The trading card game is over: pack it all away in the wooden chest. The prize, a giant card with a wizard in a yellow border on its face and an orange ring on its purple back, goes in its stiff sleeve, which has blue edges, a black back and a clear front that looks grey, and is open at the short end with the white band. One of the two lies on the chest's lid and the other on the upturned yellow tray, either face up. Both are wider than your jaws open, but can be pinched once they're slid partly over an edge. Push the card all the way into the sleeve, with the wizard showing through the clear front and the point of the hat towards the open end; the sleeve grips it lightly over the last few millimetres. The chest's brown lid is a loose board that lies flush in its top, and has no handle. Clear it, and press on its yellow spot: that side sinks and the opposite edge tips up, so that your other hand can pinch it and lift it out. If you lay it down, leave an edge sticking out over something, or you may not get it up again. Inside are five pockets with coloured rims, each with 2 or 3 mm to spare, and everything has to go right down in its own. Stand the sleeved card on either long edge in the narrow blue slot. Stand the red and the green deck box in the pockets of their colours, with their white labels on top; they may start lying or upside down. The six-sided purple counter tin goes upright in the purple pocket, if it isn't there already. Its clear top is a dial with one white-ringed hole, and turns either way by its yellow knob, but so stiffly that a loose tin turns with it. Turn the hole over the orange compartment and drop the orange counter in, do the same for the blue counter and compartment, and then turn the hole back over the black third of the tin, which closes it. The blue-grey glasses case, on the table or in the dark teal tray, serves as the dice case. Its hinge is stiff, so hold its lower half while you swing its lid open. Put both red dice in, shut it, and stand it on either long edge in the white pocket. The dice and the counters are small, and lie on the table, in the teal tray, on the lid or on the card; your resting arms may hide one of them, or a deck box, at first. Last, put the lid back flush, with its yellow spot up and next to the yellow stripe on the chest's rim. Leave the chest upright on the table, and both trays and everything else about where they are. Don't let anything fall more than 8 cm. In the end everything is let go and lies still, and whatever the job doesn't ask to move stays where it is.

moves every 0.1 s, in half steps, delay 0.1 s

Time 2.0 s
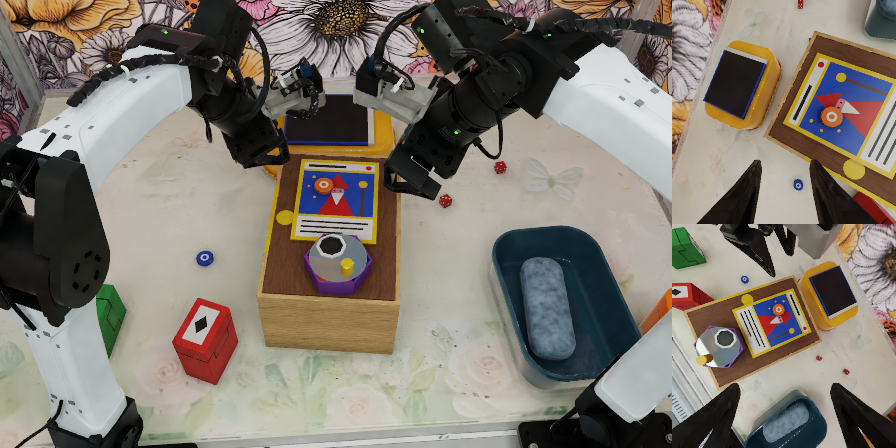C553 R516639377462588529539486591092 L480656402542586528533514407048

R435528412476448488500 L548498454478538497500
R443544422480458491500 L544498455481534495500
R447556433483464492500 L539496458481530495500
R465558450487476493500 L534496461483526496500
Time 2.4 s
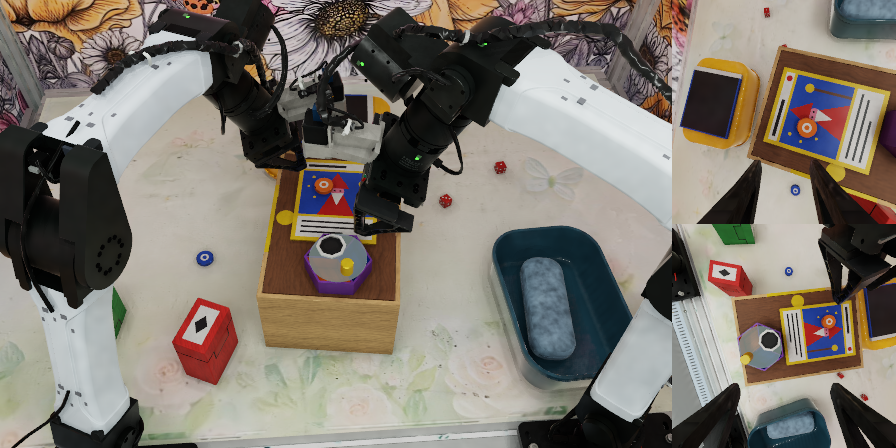C553 R506645367463592513518493598092 L485656399546587517519509402048

R481562462489484493500 L531496465483524494500
R494542476491492496500 L526498469485518494500
R498520483493494496500 L522498477489514495500
R497504487496496499500 L517496482491510496500
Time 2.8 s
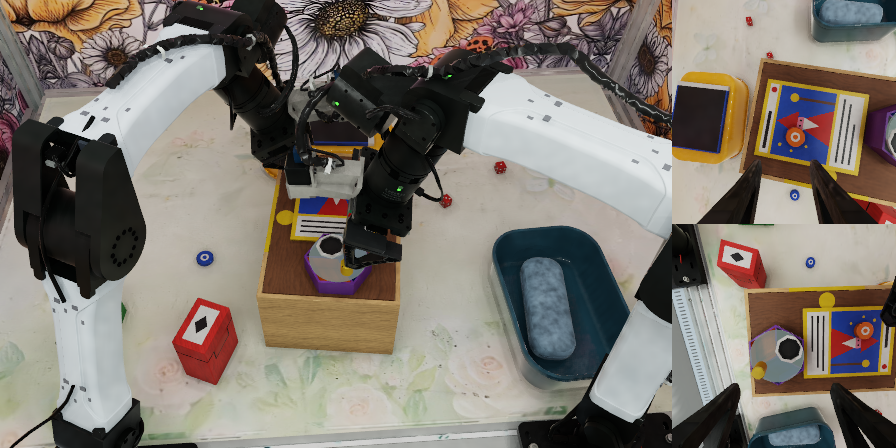C553 R503653363466594507511496599092 L489656397548587509510505401047

R499504485494496499500 L513496483491508496500
R499502487494496499500 L510496484490506498500
R499502487494496499500 L508498483490504498500
R499502487494496499500 L508498483492504498500
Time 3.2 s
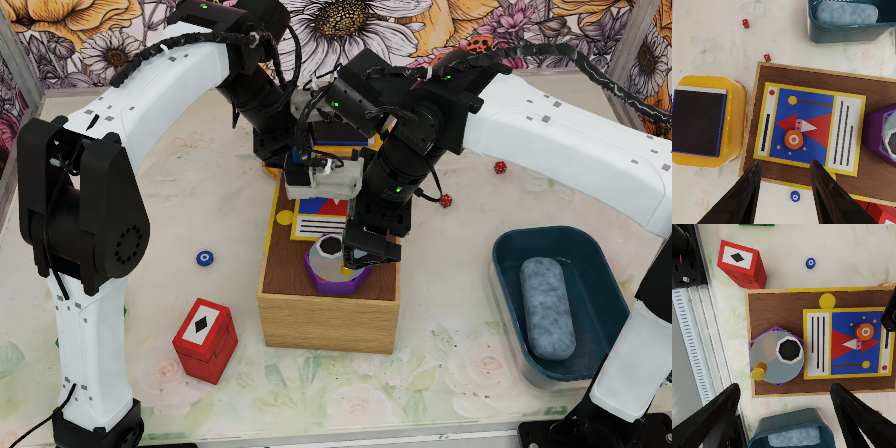C553 R503653363466594507510496599092 L490656397548587508508504400047

R499502487494496499500 L506498483492504498500
R501502488 L508498485493504496500
R501500488 L504498491495502497500
R502498492 L503500495
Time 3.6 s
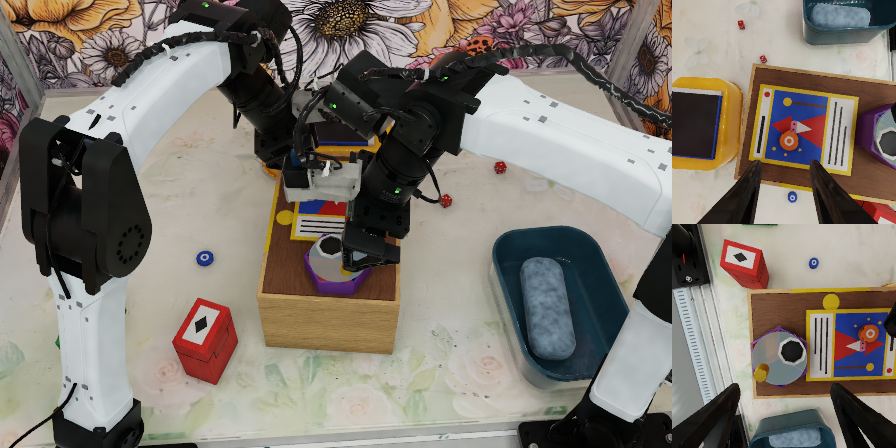C553 R503654362466594505509498600092 L491656395549587505507502400047

R503498497
hold
hold
R500496502
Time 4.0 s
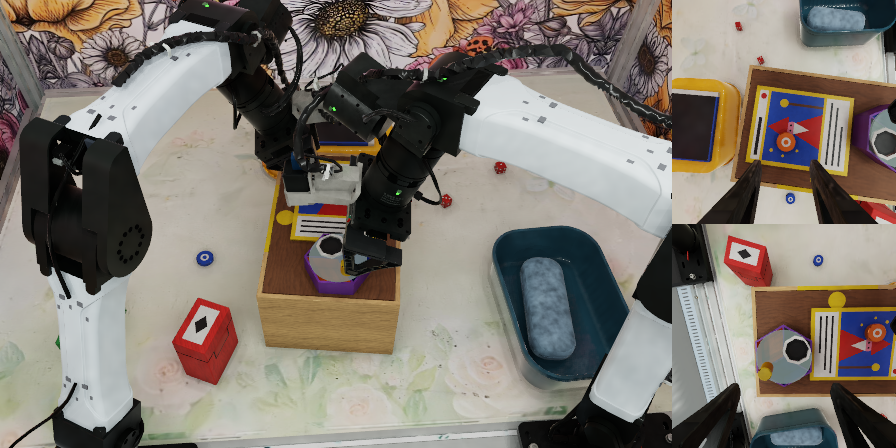C553 R503654361467594504508499600092 L491655394550587504507500400047

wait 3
R495504503503500503500 L503506505502500499500
R490508506503500505500 L506510510504500499500
R486522505505500505500 L510524511506500500500
R485536502 L513540507
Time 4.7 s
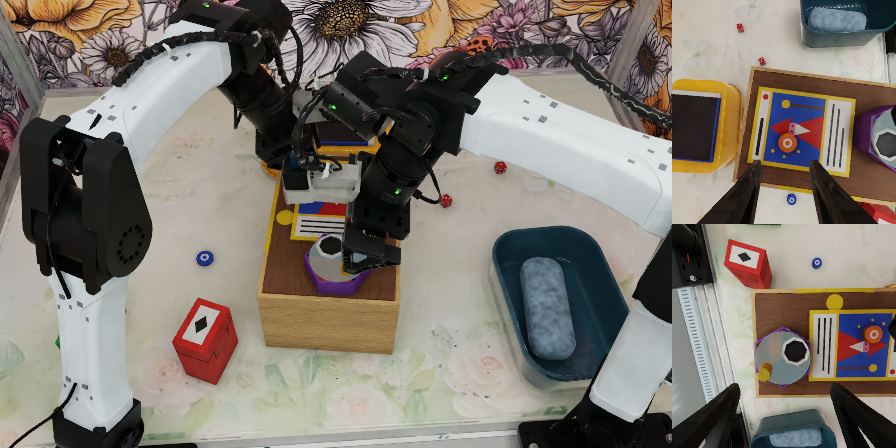C553 R502654361465594505508498600092 L492656395551586505506502400047

R490534500 L509538504
R492530500 L507532506
R491526502 L504528507
R496530501 L501532502
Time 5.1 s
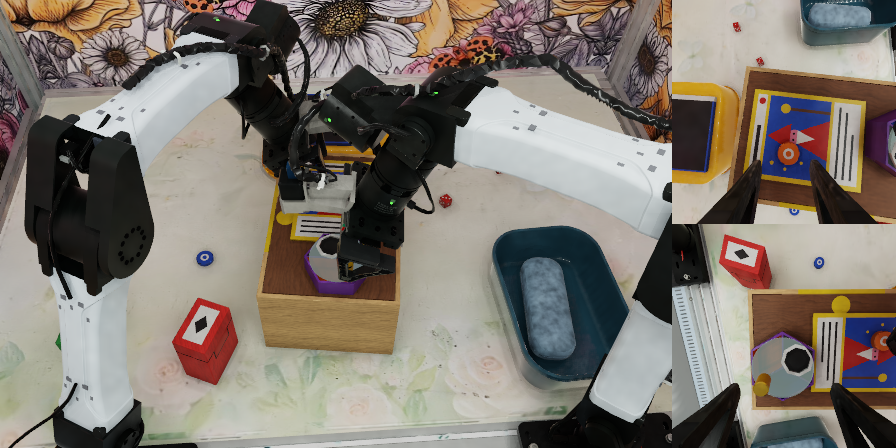C553 R501658361465594504508498600092 L493660395551586504505502400047

R496524499501500502500 L500528500
R498522500 L500522502502496500500
R498522500 L500520502
R499520498 L498514501
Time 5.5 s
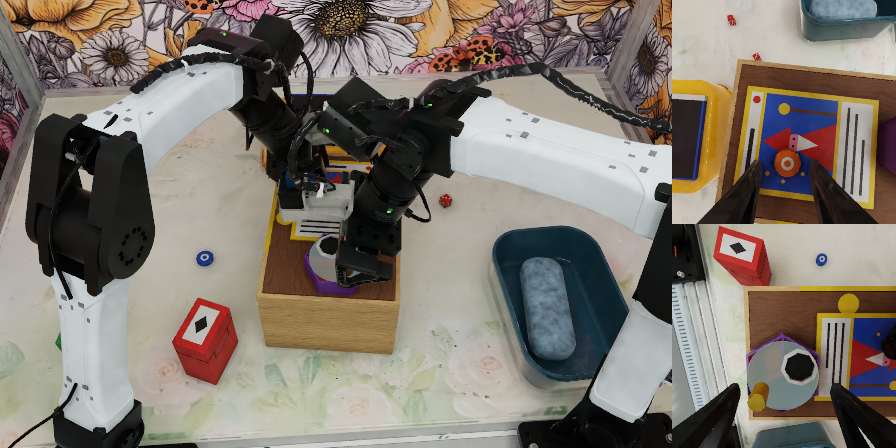C553 R501662361465594504507498600092 L494665395550586504505501400047

R501516496500502500500 L497514497500496502500
R501516494 L497512495
R503514495 L497510497
R503514495 L495508497
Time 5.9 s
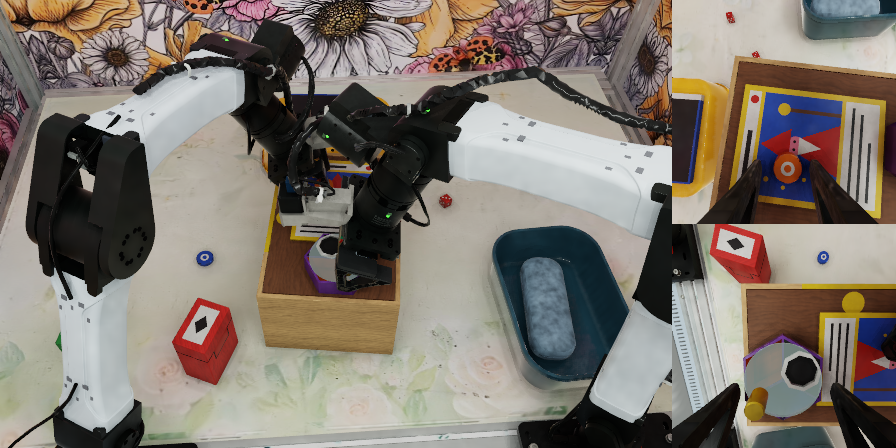C553 R501664361466594504507499600092 L494667394550586503505501400047

R503508497 L494504499
R503508497 L494504499
R503508497 L494504499
R503508497 L494504499
R502504499 L494504499
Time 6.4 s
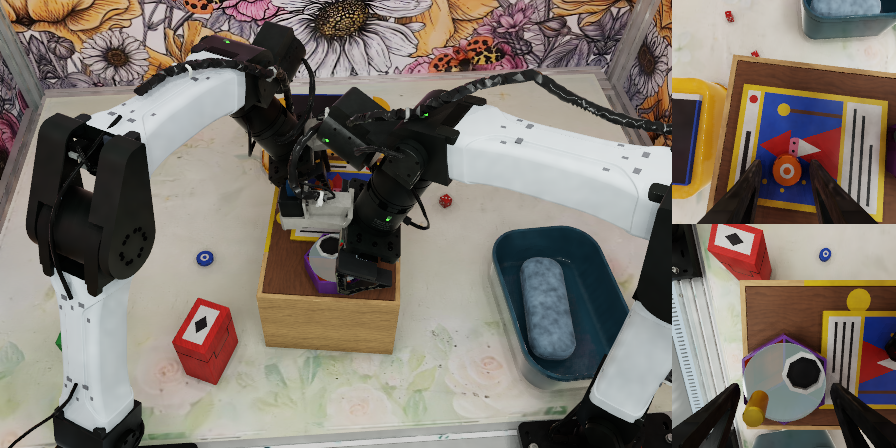C553 R501665360466594503507499600092 L495667395551586504506501400047

L493504496
R500494500 L493504496
R500494500 L495504497
R502494500 L495504497
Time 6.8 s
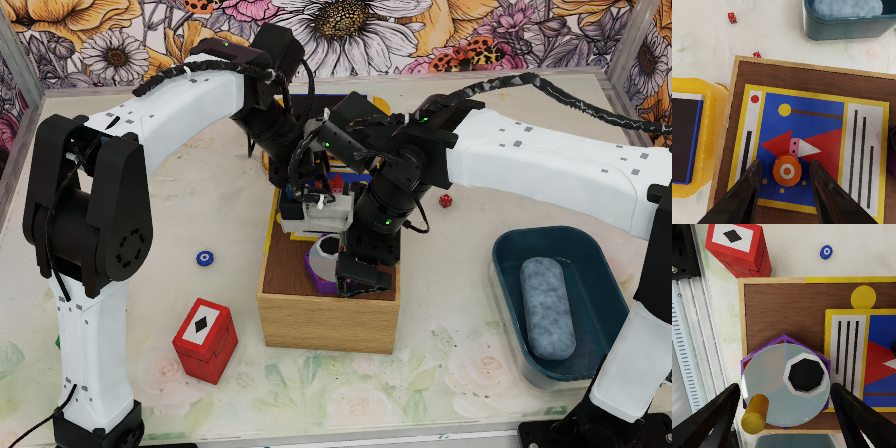C553 R501665360465594504508499600092 L495667395551586505507502400047

L495504497
L495504497
L495504497
L495504497
L495504497
L495504497
L495504497
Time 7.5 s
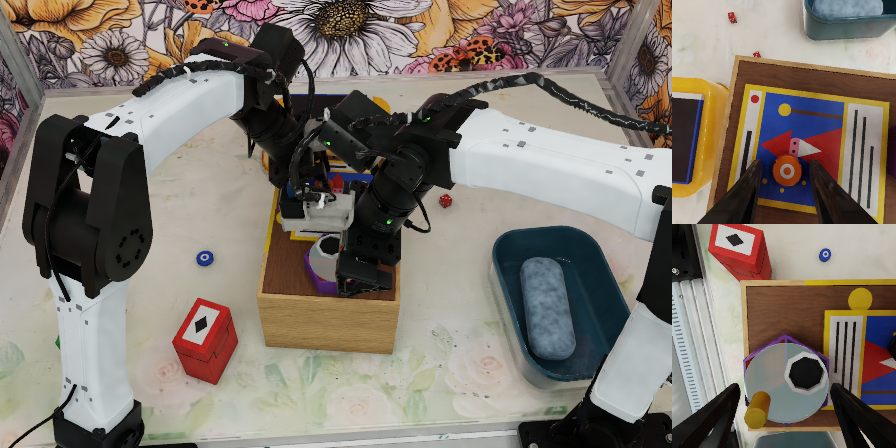C553 R501665360465594504508499600092 L494667395551586505507502400047

L495504497
L496504499
L498504500
L498504500
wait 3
R500500500499500498460 L498502500498500501460
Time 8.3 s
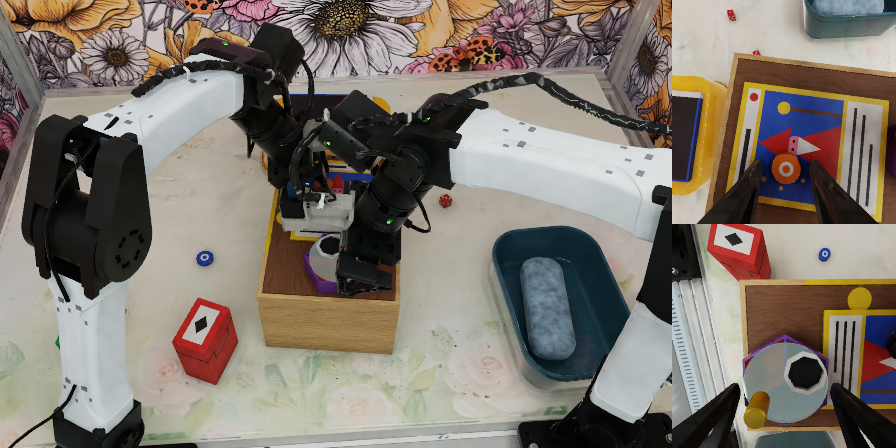C553 R501665360465594504508498600092 L494667394550586505507502400047

R500500500499500498460 L498502500498500501460
R500500500499500498460 L500502502500502500473
R500500500498500500460 L503502503500502500475
R500500500498500500460 L503502503500502500475
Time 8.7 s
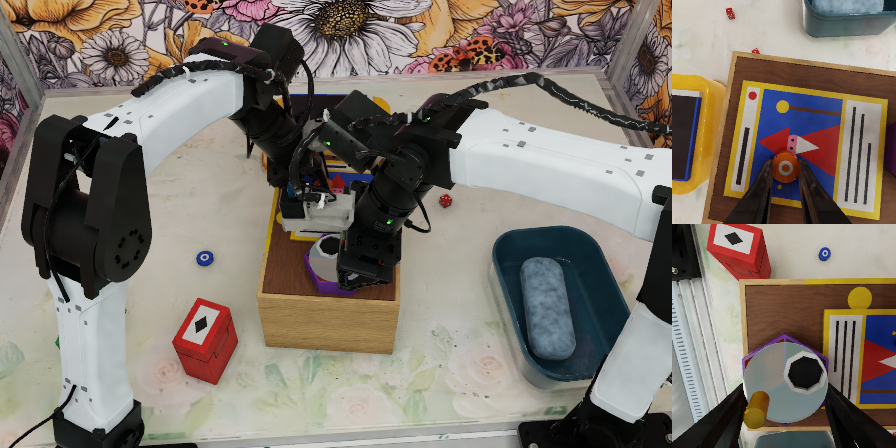C553 R501665360465594504508498600075 L494667394550587505507501400026

L503500503500500500475
L503502505
L503502503
L503502503
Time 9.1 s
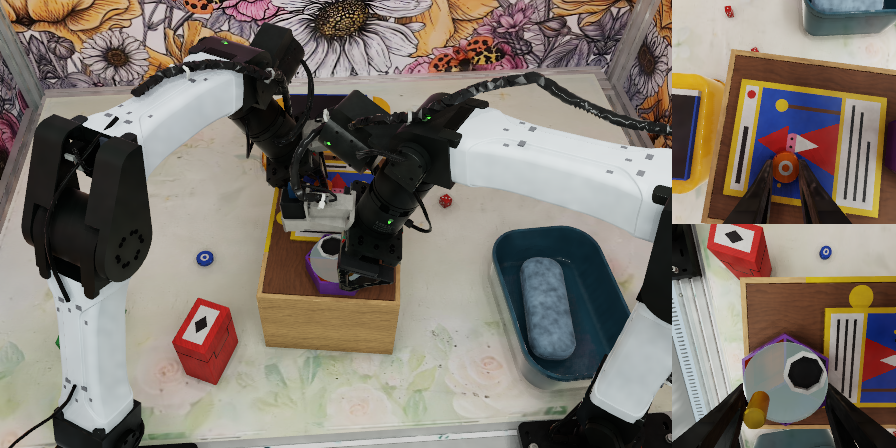C553 R501665360466594504508499600075 L493667394549587504507501400026

R496500501 L503502503
R496500501 L503502503
R496500501 L503502503
R494500500 L503502503
R496500501 L503502503
R496500501 L503502503
L503502503
R496500501 L503502503
R496502501 L503502503
R496500501 L503502503
L503502503
L503502503
L503502503
L503502503
L503502503
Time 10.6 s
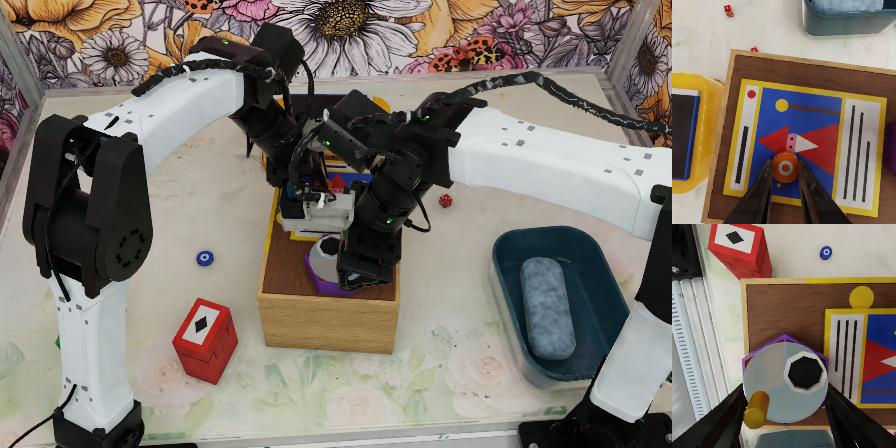C553 R501665360466594504508499600076 L493667394549587504507501400026

L503502503
L503502503
R507494496499500496490 L499494496498500500490
R515488489496500493490 L495488488493500502490
R526460496496504493490 L489462493493498502490
R534432504496508493490 L484434498494496500490
R542426523497518495490 L470424521501492496490
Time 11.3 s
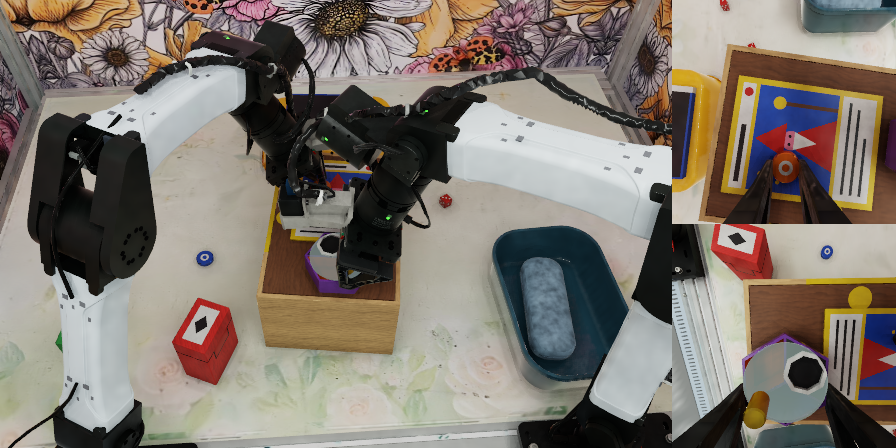C553 R501660360467594503508500600076 L492666393546589500507496400026

R551436542499526496490 L461420542508486492490
R556460541498528493490 L455436549510484492490
R557478543498532493490 L450462551510482492490
R552488548499534496490 L450480553513484491490
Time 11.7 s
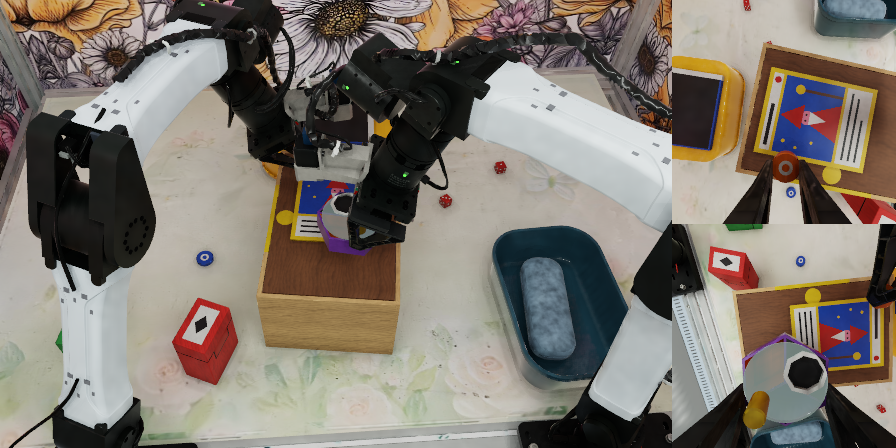C553 R507651368465593508520499598076 L485659400546589505516498401026

R552494556501538496490 L444490560515482491490
R541494541503528497490 L463488551515486489490
R541498543503528497490 L464500547515488491490
R544504546505530497490 L460510546515488491490
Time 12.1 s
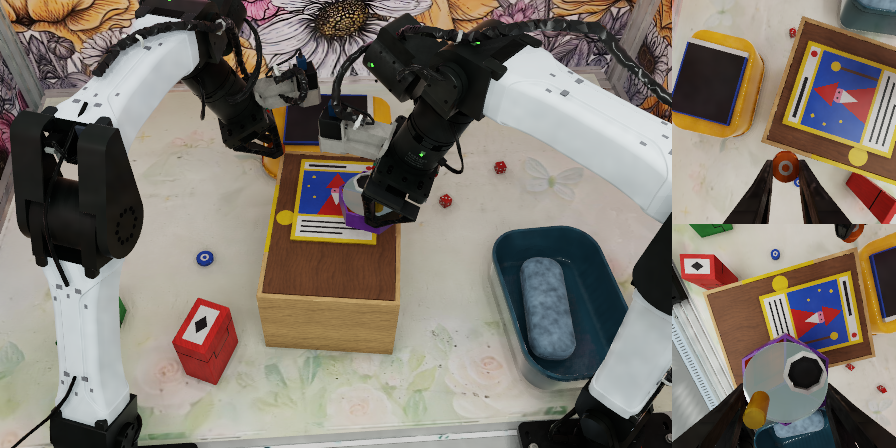C553 R512651375467594512534500594076 L475661407545589511526499403026

R552508558505536497490 L450516551516484492490
R540508545505530497490 L462504546516488492490
R544514540503530497490 L464506547518488492490
R548522541503532497490 L466514547521490491490
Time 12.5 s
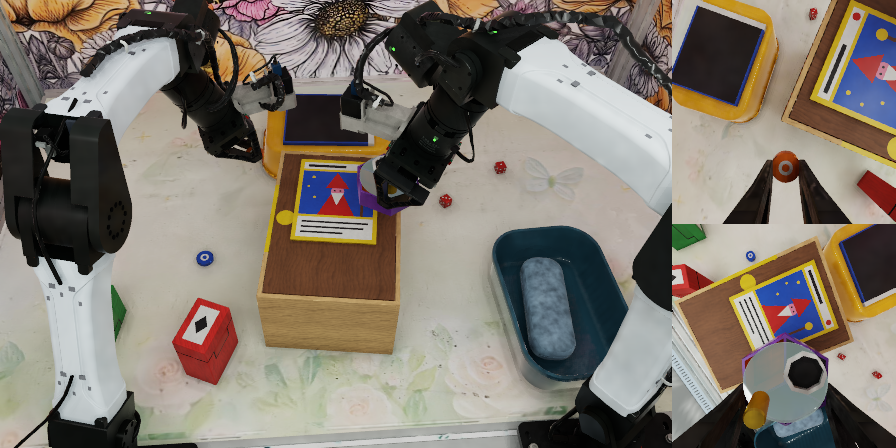C553 R517651381468593517546500589076 L467666410544589514533499406026

R560526550503536497490 L456528545518488492490
R567526554505540495490 L454534546520486493490
R565522553507540498490 L456536551522488493490
R564522549507538498490 L464542547522490493490
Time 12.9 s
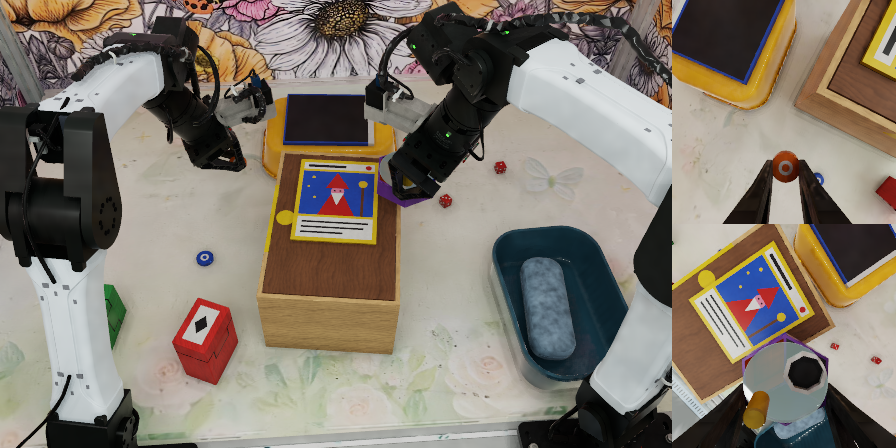C553 R525656388472594520560501580076 L459676413542589518540499408026

R568522548507540498490 L473548541520492493490
R569522546507540498490 L479552534520494493490
R569522544507540498490 L484552531520496495490
R574524543509540498490 L491546527518498494490
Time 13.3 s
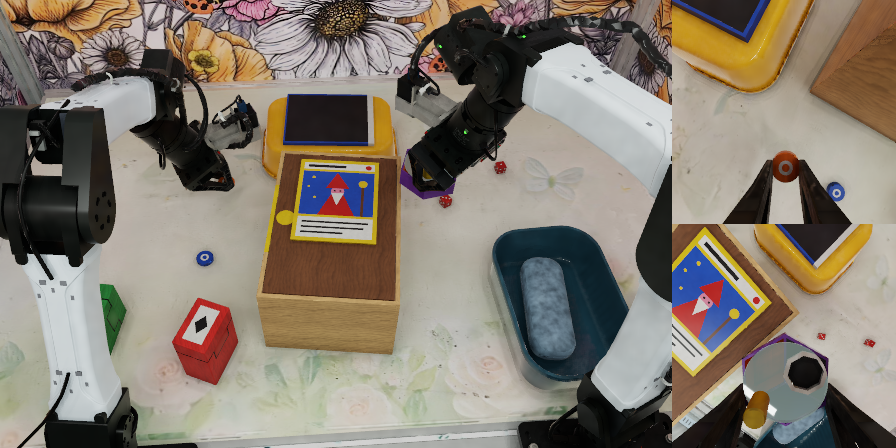C553 R535661396477594525575501566076 L453691414541589520545499411026

R578528544509542498490 L496540524516498494490
R573526539509538498490 L499528520516500494490
R573526539511540499490 L501518519514500493490
R574528541511540499490 L503508519514500493490
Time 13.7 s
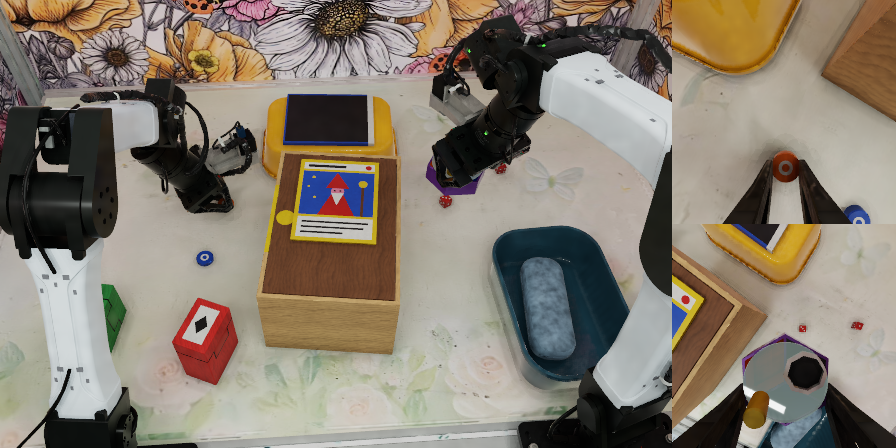C553 R545667402481594529586501551076 L452701413541589519546498411026

R573528539511538497490 L503502519514500493490
R575534539511538497490 L504496517512500493490
R573542537511538497490 L504496516512500495490
R576552535509538496490 L503500511509500496490
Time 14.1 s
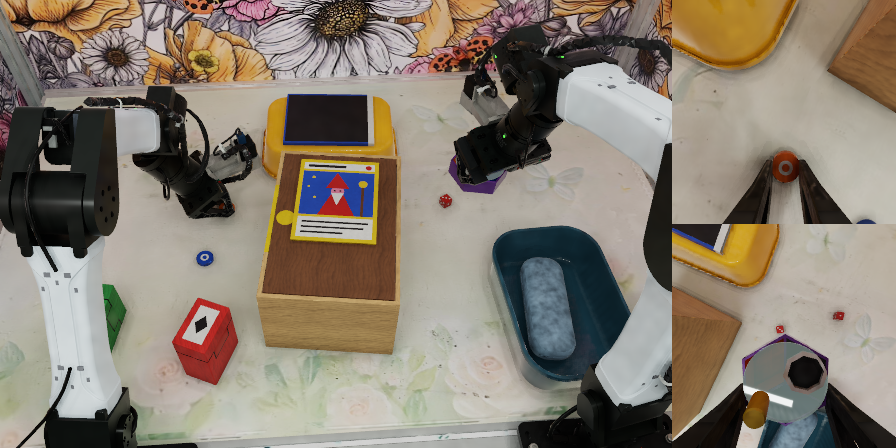C553 R554672406485593533593501538076 L452702413542589520546499411026

R570562534509534496490 L502500509507500496490
R564570532509530496490 L502500507505500495490
R557572529507528496490 L502500507505500495490
R542546523507520496490 L502500507505500495490
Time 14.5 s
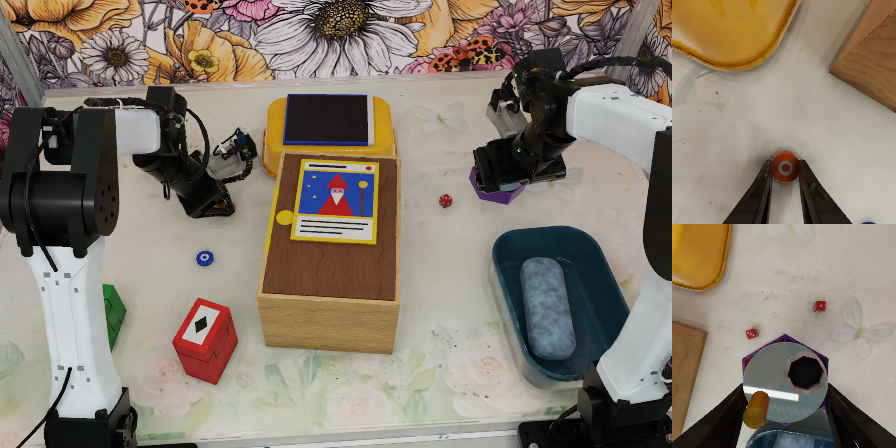C553 R564685409491593535597501522076 L453702414542588521546499411026

R533540518507516496490 L502500507505500495490
R526538513507512496490 L502500507505500495490
R525546506503510495490 L501500504505500497490
R524544502501510494490 L501500504
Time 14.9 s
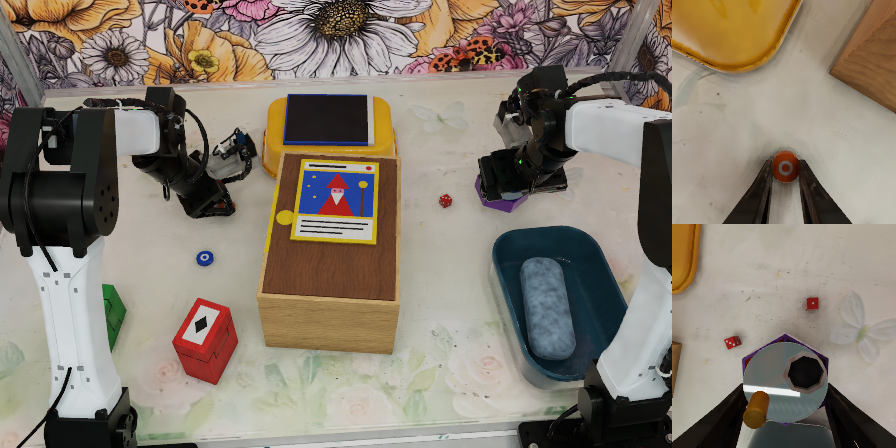C553 R567691411492593536598502518076 L453703414543587522546500411026

R521536499501508494490
R519526499501508494490
R517524496501506494490
R518524494500506494490 L499500496
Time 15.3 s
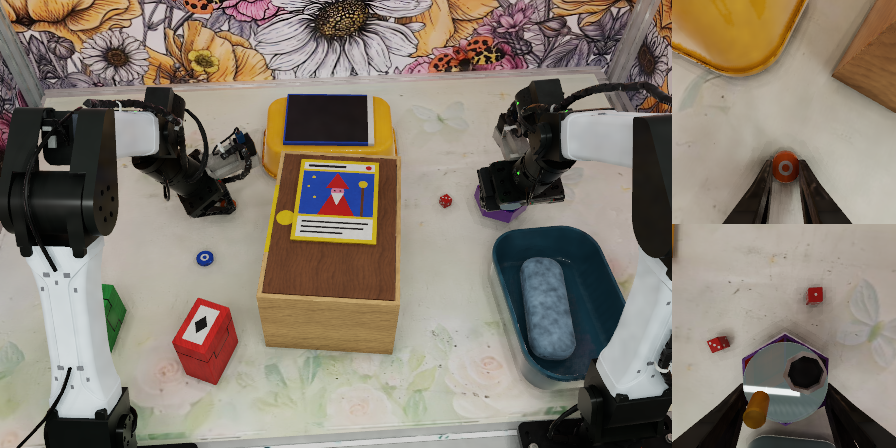C553 R567696411492593536598502518076 L453703415544587523546501411026

R518520492500506494490
R519520490498506493490
R519520488498506493490 L499500496
R520520486498506493490 L499500496
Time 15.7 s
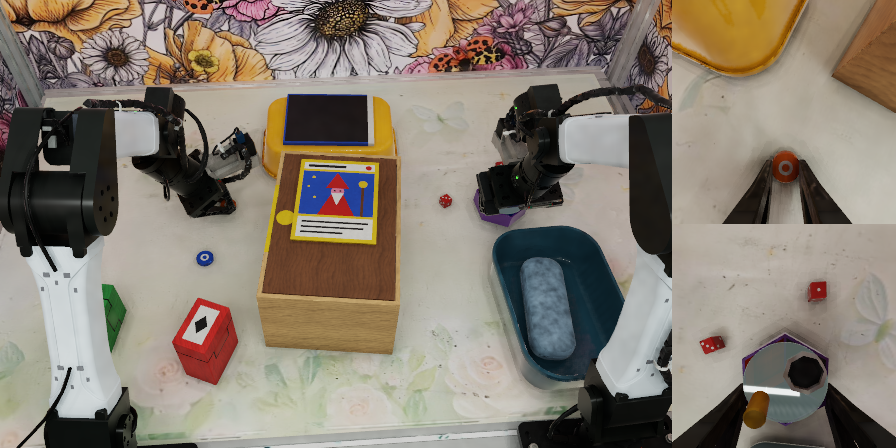C553 R567698411492593535598502518076 L453703415544587523546501411026

R519518488498506493490
R519512490498506493490
R518508494500506494490 L499500496
R518508494500506494490
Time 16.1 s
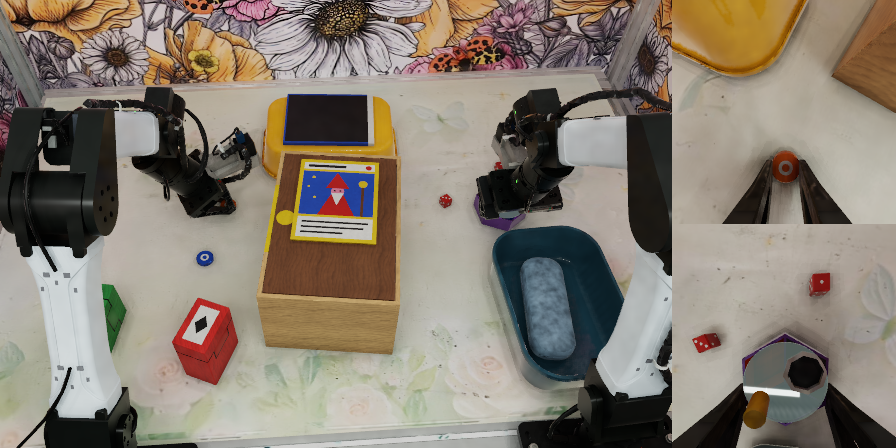C553 R567699410492594534598502517076 L453703415544587523546501411026

R518506494500506494490 L499500496
R518508494500506494490
R516506494500506494490 L499500496
R512506493499504496490 L499500496
R511506490497504495490 L499500496
R509506490 L499500496
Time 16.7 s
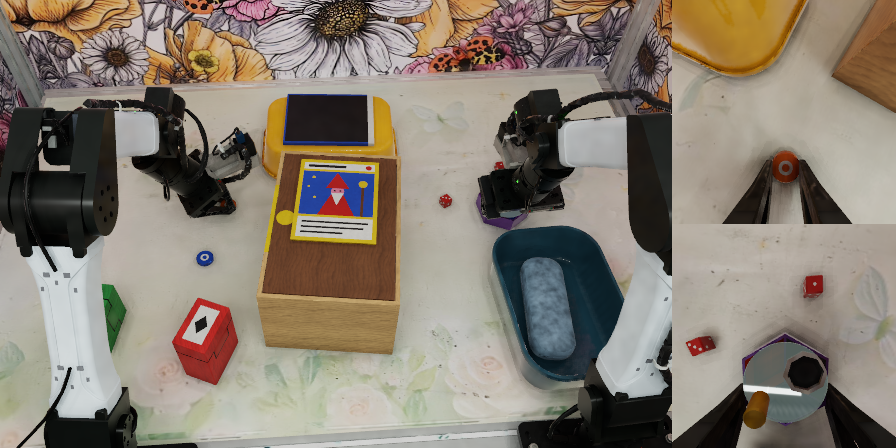C553 R568699410494593535599500516076 L453703415544587523546501411026

R507506489
R505506487497502497514 L499500496498500500514
R505504489496502499513 L499500496500500500514
R503504488496500499511 L499500496500500500512
